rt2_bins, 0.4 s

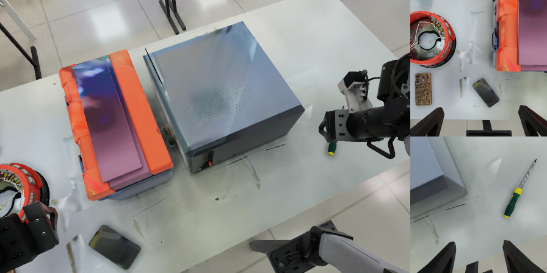R 236 -374 199, 35 -11 -93, -38 -92 -3, 59. L 270 276 311, 46 0 -89, 3 -100 1, 92. Camera 135 15 713, 37 -16 -91, -40 -92 0

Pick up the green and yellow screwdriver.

0 126 105 98 131 136 106 94 128 128 128 128 128 128 0
